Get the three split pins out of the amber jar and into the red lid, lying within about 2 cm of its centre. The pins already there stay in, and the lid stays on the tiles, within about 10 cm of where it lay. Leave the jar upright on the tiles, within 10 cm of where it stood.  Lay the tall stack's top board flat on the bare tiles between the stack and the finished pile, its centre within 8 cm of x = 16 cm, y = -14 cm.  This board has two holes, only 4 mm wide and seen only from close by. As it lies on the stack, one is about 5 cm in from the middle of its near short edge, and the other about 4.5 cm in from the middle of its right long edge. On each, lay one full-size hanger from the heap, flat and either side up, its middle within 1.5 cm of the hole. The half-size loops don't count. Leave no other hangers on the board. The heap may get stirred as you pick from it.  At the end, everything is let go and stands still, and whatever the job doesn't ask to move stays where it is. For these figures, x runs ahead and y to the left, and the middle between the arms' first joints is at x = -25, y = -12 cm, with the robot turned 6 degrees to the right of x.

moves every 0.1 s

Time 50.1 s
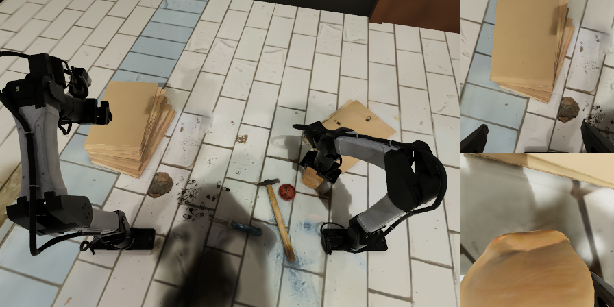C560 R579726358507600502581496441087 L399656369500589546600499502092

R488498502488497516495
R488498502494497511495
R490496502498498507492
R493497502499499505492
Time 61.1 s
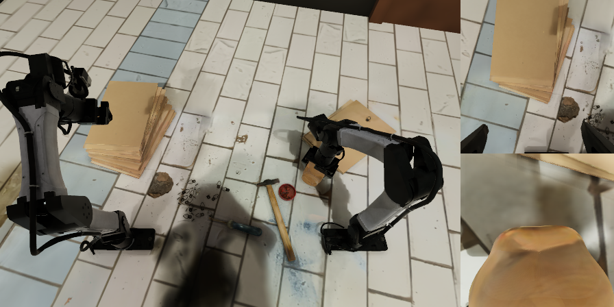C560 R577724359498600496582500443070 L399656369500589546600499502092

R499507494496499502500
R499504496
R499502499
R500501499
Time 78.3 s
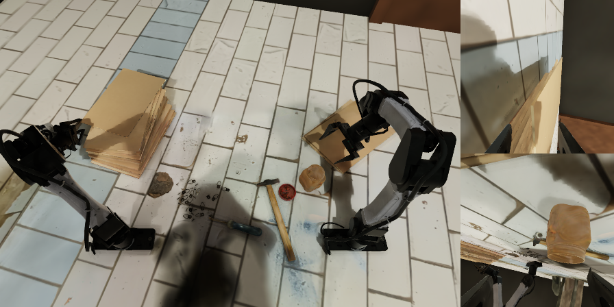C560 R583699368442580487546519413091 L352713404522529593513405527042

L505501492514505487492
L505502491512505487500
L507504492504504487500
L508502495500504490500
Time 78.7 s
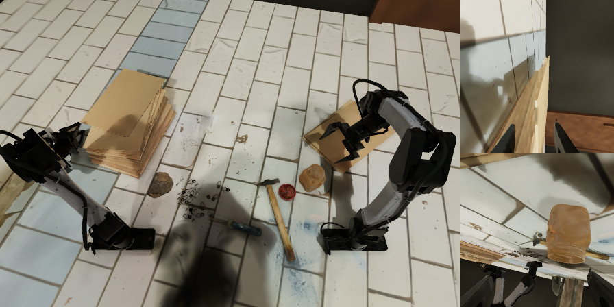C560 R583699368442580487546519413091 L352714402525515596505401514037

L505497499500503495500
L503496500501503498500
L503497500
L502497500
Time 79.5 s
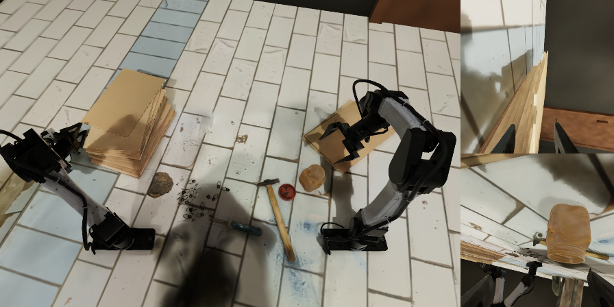C560 R583699368442580487546519413091 L354713402528514595502401514037

L498498501
L498498501
L498498501
L498498501
L499498501
L499498501
L499499501
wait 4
L502501507
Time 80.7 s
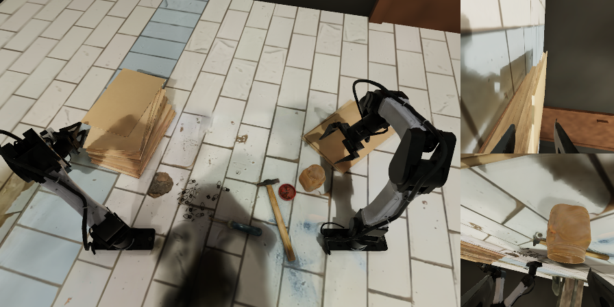C560 R583699368442580487546519413091 L354713402528514595503401513037

L503503513
L505505519499501500500
L507507521
L509507523
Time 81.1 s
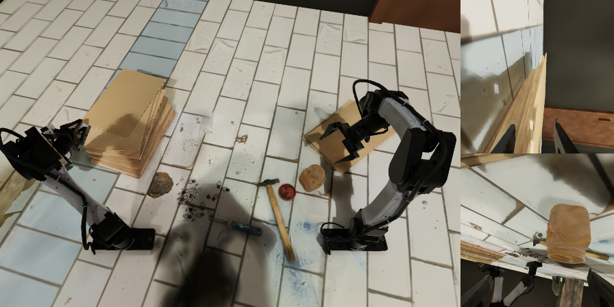C560 R583699368442580487546519413091 L353713407529513595505401512037

L509508522497500499500
L506500516497499498487
L504491511498499499487
L503483507498498499482
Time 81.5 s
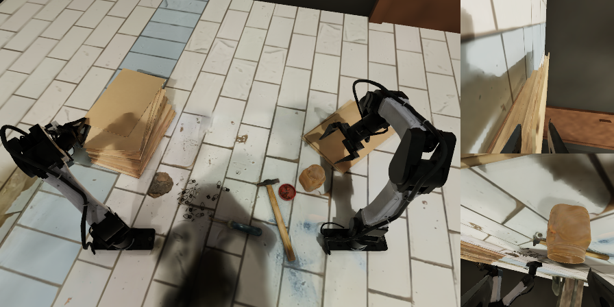C560 R583699368442580487546519413091 L354715410530515594503401515021

L503475507499498500488
L503466507502499502482
L503461508503499503487
L504470507502499502495
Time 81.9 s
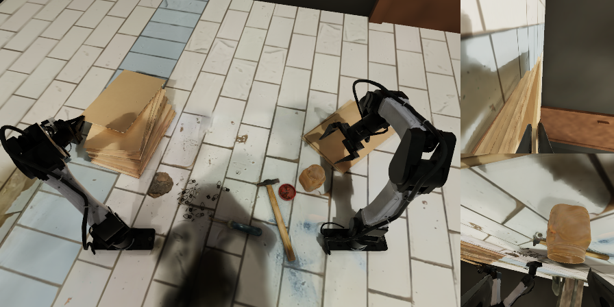C560 R583699368442580487546519413091 L354709411530515594503401515004

L504482505
L505474505499499502500
L506460505498500503500
L519453504499503504497
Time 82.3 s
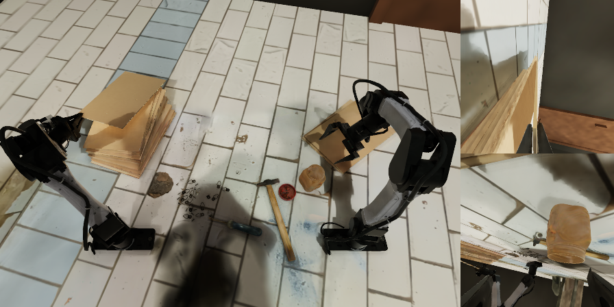C560 R583699368442580487546519413091 L355704411530519593499402520004

L531452504502507507497
L543461504504511507497
L549470502504513506497
L545479499503512504497
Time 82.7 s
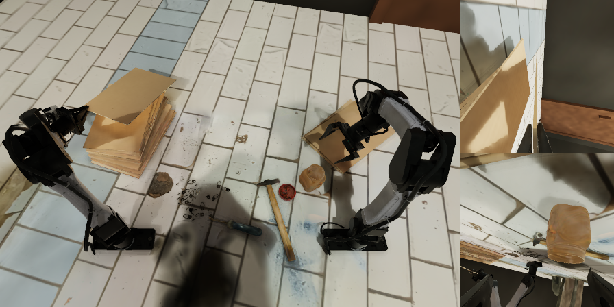C560 R583699368442580487546519413091 L365696413537521590505402520004

L548485495502512503497
L552488492502513502497
L550489492502513501497
L552489492501514501497
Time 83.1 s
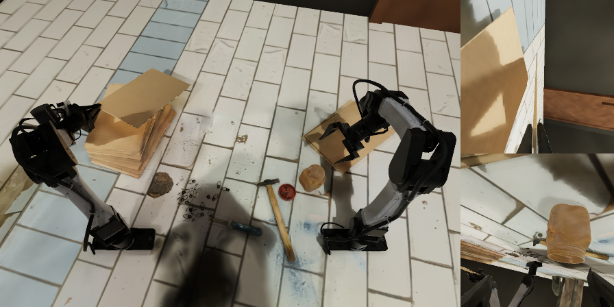C560 R583699368442580487546519413091 L377695414546521586508402520004

L553490491501514500497
L549489491502513501497
L550488491502513501497
L552489490501513501497
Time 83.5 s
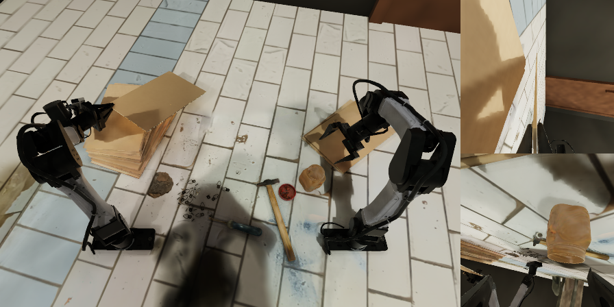C560 R583699368442580487546519413091 L390694414556522580511402519004

L549489490501512500497
L550490490501512500497
L550491490501513500497
L547491490500512500497
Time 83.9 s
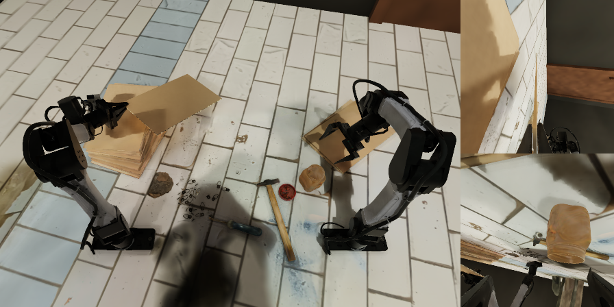C560 R583699368442580487546519413091 L404694414565523573514403518004

L548491489501512500497
L549490490502512501497
L545490490502511501497
L546491490501511501497
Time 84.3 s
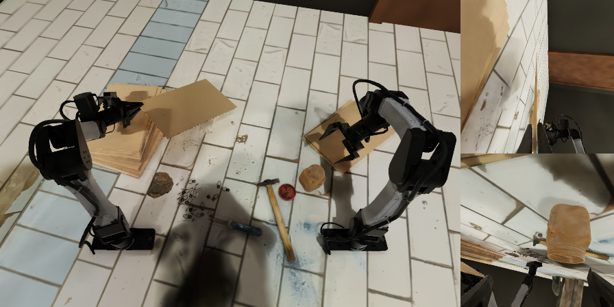C560 R583699368442580487546519413091 L417694414573523565516403517004

L546491490501510500497
L543490492501509501497
L543490493501509501497
L544491494501509501497
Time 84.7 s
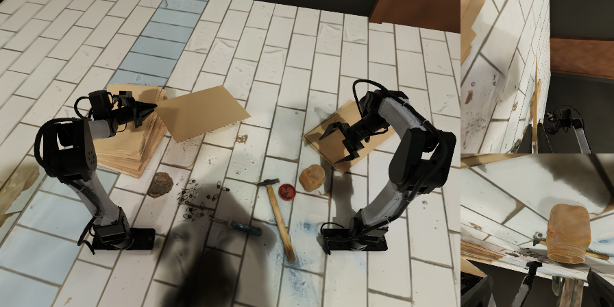C560 R583699368442580487546519413091 L430695413579524556518403516004

L540489496502508501497
L542491498501508501497
L542494500501508501497
L538498500500507501497
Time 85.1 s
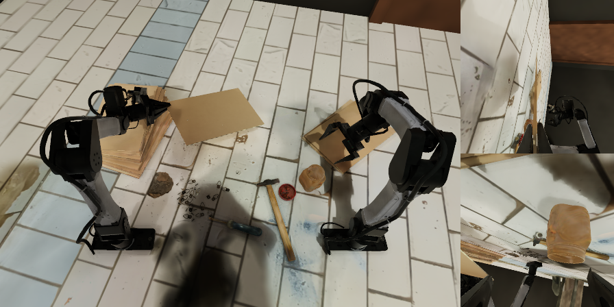C560 R583699368442580487546519413091 L443693413584524548521403511004

L539505499498507502497
L541509499497507503497
L536507500498506503497
L537509499499506504497
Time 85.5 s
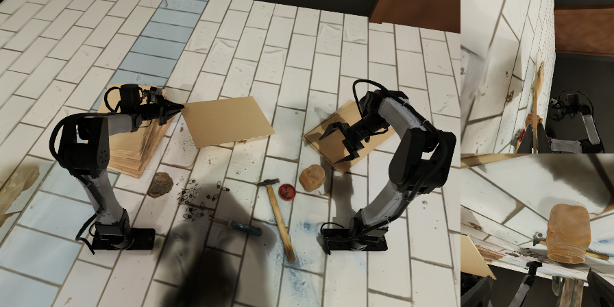C560 R583699368442580487546519413091 L455696413587527541524404513004

L538512500499506505497
L533510500500506505497
L534514499500506505497
L534516500500506505497
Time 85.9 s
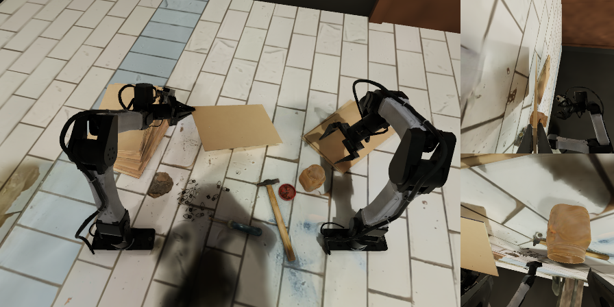C560 R583699368442580487546519413091 L465701414589532534529405513004

L528521500500505505497
L521523498500503505497
L511515499501501503497
L507506500
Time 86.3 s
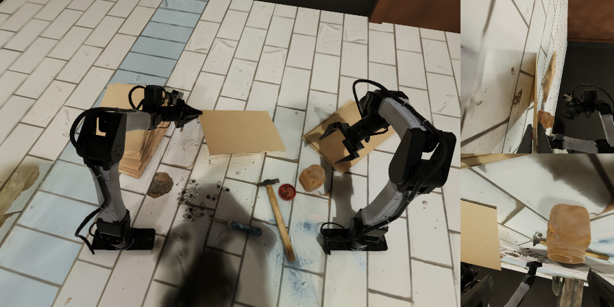C560 R583699368442580487546519413091 L470706414589534531532406512004

L506506499
L505505498
L506505498499500502514
L505505498499500502509
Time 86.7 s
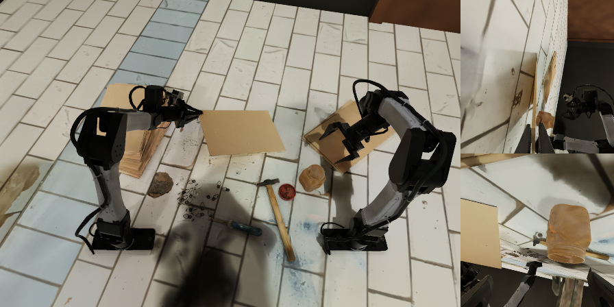C560 R583699368442580487546519413091 L470706414589535531532406512010

L505505498499500502505
L503501499
hold
hold
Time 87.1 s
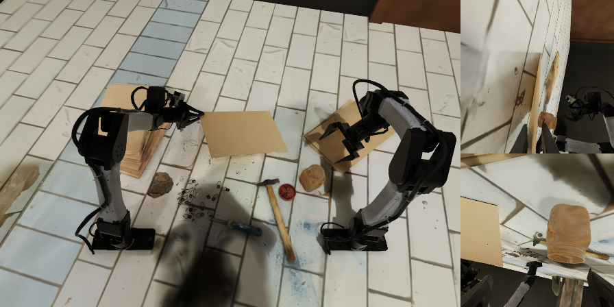C560 R583699368442580487546519413091 L471708413588536531534407513013

L501498500
L499508500499500504504
L497519499498500507500
L495528500498500510508
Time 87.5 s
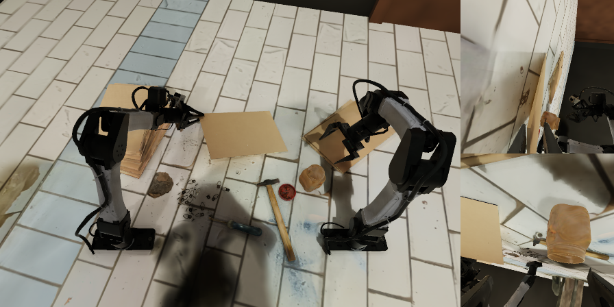C560 R583699368442580487546519413091 L471711413586541529538409516017

L494532500498500511506
L494532501499500512507
L495530501500500511505
L496527502501500509500
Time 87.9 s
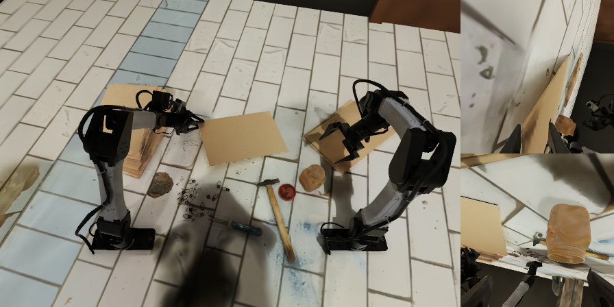C560 R583699368442580487546519413091 L469721412581552527548415520025

L496525502501500507500
L498521501501500504500
L499518501
L500510501
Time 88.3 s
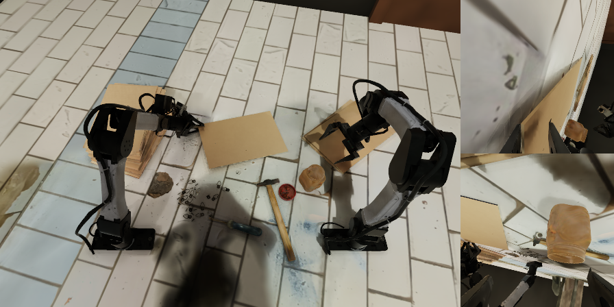C560 R583699368442580487546519413091 L469728413578556527552417520025

L500506499
L490502496
L481501493
L473500490
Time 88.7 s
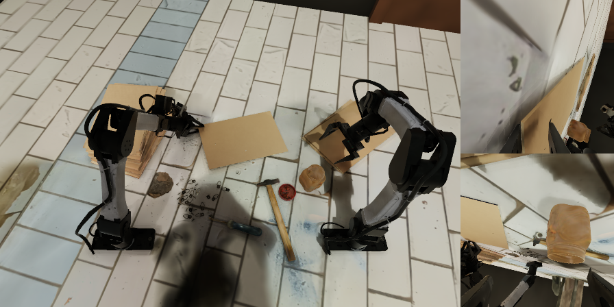C560 R583699368442580487546519413091 L468729412578556527553417518025

L468499487
L472497488
L476482488
L479467487
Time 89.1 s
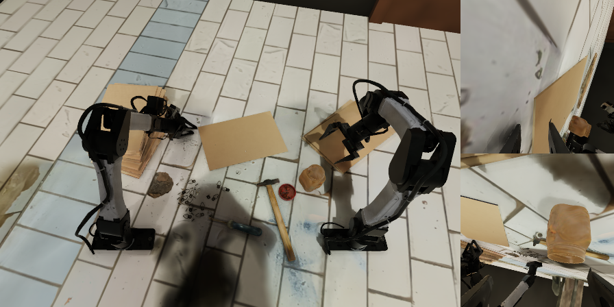C560 R583699368442580487546519413091 L460728409578558525554418521025

L483468491
L489473497504500498500
L494485496502501498500
L495491494
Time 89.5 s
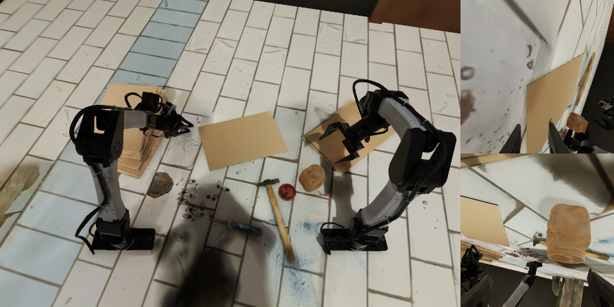C560 R583699368442580487546519413091 L458723409577558526555419520026

L496490496
L496489497501500497500
L496490497
L497493497
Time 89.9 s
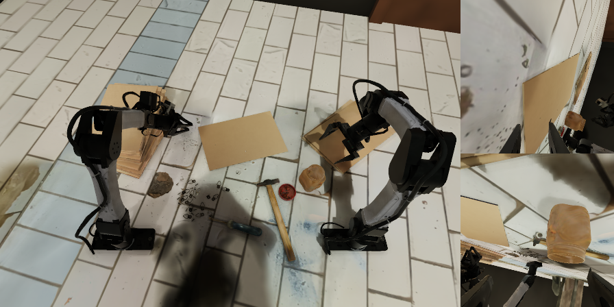C560 R583699368442580487546519413091 L457721409578556526553417519025

L499498497
L500502497
L500502498
hold
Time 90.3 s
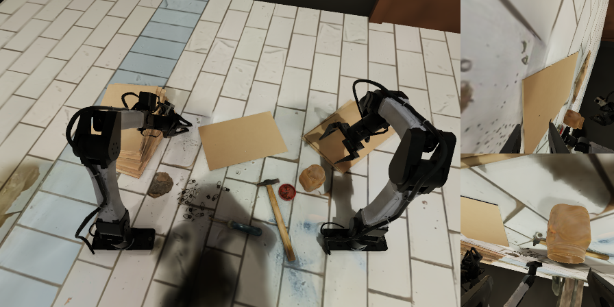C560 R583699368442580487546519413091 L457721408579556526552417519026

hold
hold
L504500492503506503500
L508501484505513506500
L513500479509519508500
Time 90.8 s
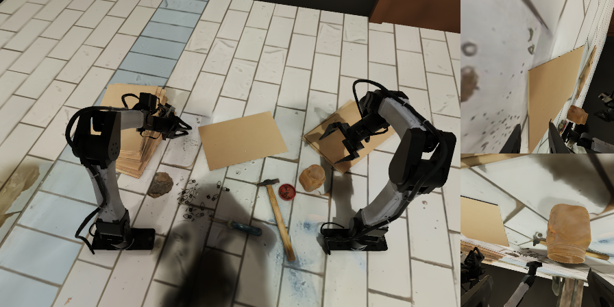C560 R583699368442580487546519413091 L457723403578559520556419519026

L516496482514522509500
L520492485518524509500
L520490488519524509500
L518491489519524510500
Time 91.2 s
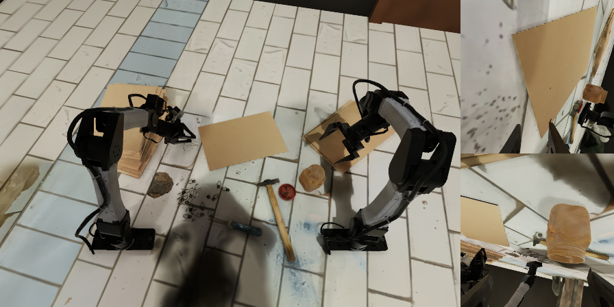C560 R583699368442580487546519413091 L462722394577564506564423500026

L517494489519524511500
L517495488519524511500
L516495488519524510500
L516495488518524510500
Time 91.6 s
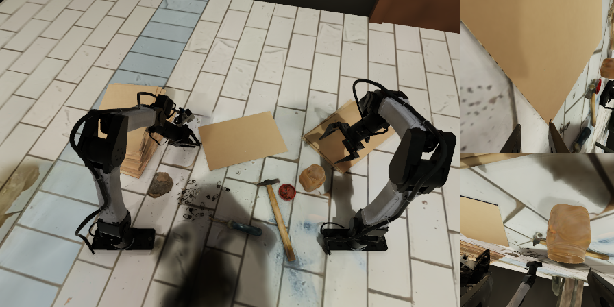C560 R583699368442580487546519413091 L467722386571571495568431476026

L516496488518524510500
L516496488518524511505
L515496487517524511505
L515496488517524511500
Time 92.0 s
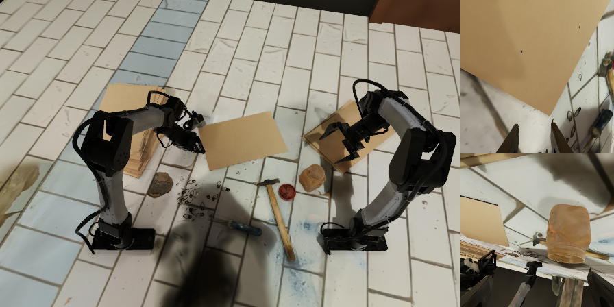C560 R583699368442580487546519413091 L471722379561578487565441453030

L515496488517524510500
L515497488516523510500
L515497487516523510500
L515496488516523510500
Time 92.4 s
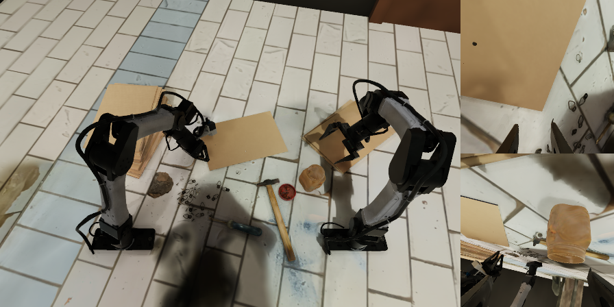C560 R583699368442580487546519413091 L476723371550585481556452433030

L514496487516523511500
L514496488516523510500
L514496488516523510500
L514496488515523510500
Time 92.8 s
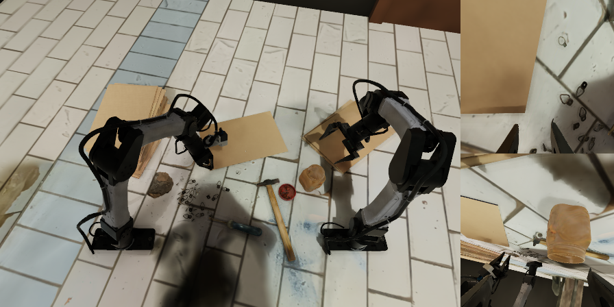C560 R583699368442580487546519413091 L480723364537591480542465417030

L515495488515523510500
L515495488516523510500
L515495488516523510500
L515495488515523510500
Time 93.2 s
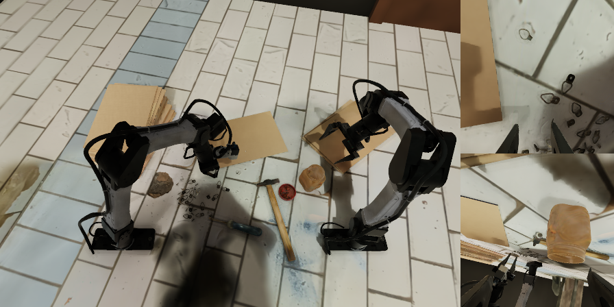C560 R583699368442580487546519413091 L484723357523596482523476406030

L516495489515523510500
L516496489515522510500
L515498488515522510500
L515503488514522511500
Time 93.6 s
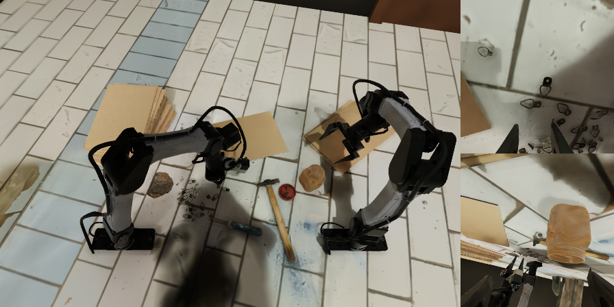C560 R583699368442580487546519413091 L489721350511599488502488401030

L514507489513521510500
L510509495511516509500
L505516500508510508500
L504518503506506506500
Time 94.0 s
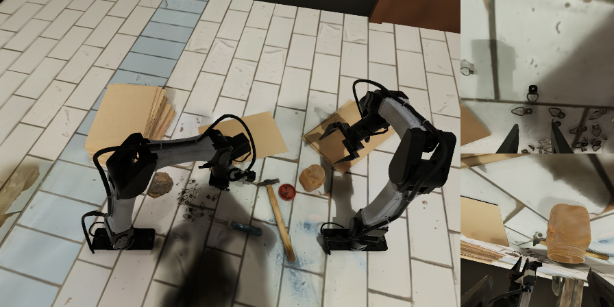C560 R583699368442580487546519413091 L492722346504600494487495401030

L503520503505505506500
L503520501504505505500
L501521499503504506500
L500522498503504506500
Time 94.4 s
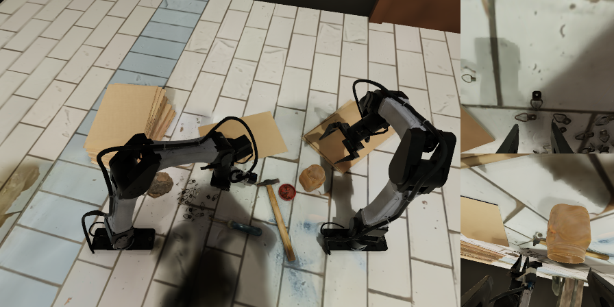C560 R583699368442580487546519413091 L493723347504600497485497401030

L499524497503504507500
L497524496502504507500
L496521497502503507500
L496518498502502506500
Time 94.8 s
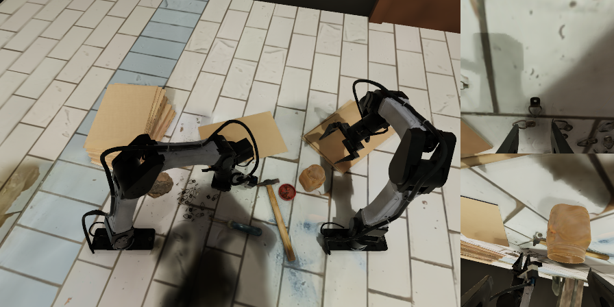C560 R583699368442580487546519413091 L494726346503600497483498401030

L497516499502502506500
L497515498501502506500
L497515498501502506500
L497515498501502506500
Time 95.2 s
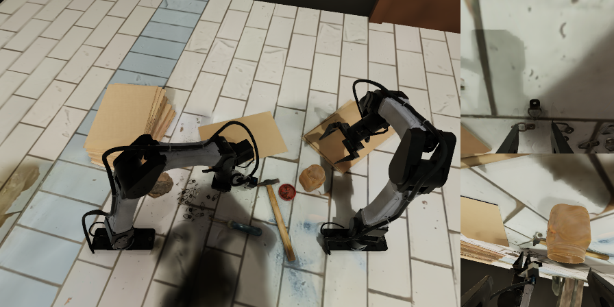C560 R583699368442580487546519413091 L493728346501600497482498402030

L498511499501502504500
L499505501
hold
hold
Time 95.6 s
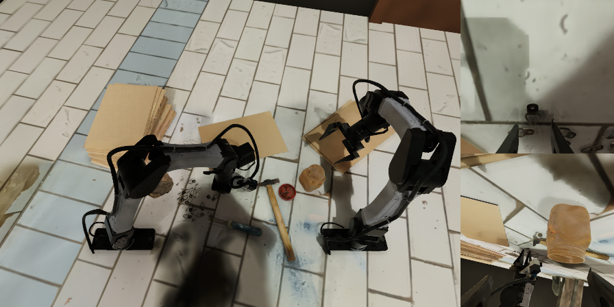C560 R583699368442580487546519413091 L493730346498600498481498402030

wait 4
L501500502
L501500505
L501502505
L502504504
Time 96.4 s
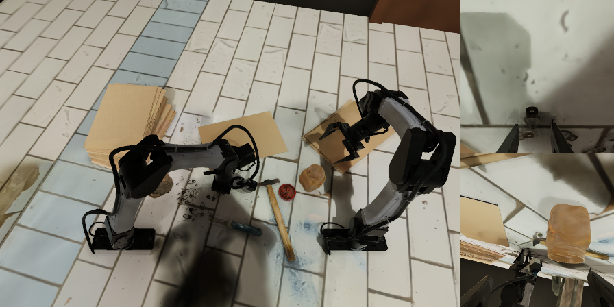C560 R583699368442580487546519413091 L492731346497600498480497402030

L503505503
L501507503
L495514499
L488521496
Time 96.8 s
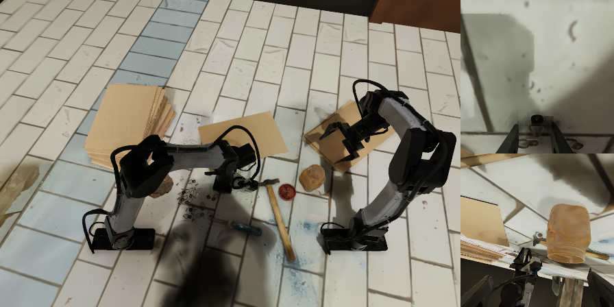C560 R583699368442580487546519413091 L494732347500600500480500402030

L487520495
L487520495498499504500
L488520495498499505470
L488520496497498505470
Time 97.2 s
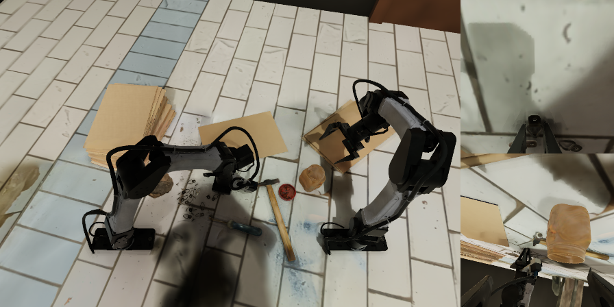C560 R583699368442580487546519413091 L494732346502600500479501402015

L487518497498498505485
L487517497498498505485
L487517496498498505485
L490500498498499505490
L493482499498499505490
L503471514500497503490
L522462532504496496490
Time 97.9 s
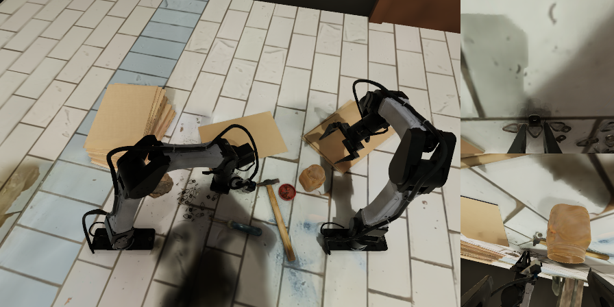C560 R583699368442580487546519413091 L493727346497600498480497402015

L529472544506495492490
L523485547505494493490
L518495546504495495490
L511496533503496497490
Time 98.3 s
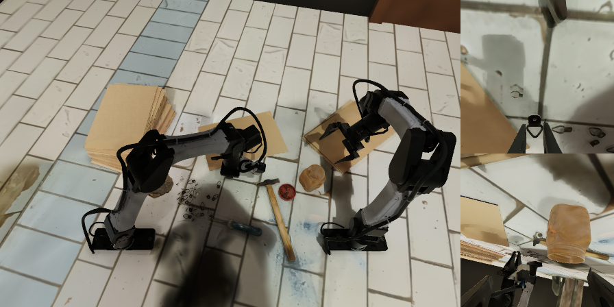C560 R583699368442580487546519413091 L501724360504600503484504401015

L512494533503497496490
L516492537503496495490
L519493543504495494490
L512494535503496495490
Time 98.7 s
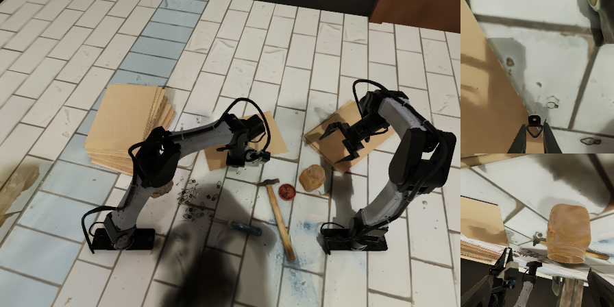C560 R583699368442580487546519413091 L506723370508599507488508401015

L509494529503497496490
L509493526502497497490
L509493526502497497490
L507494524502497497490
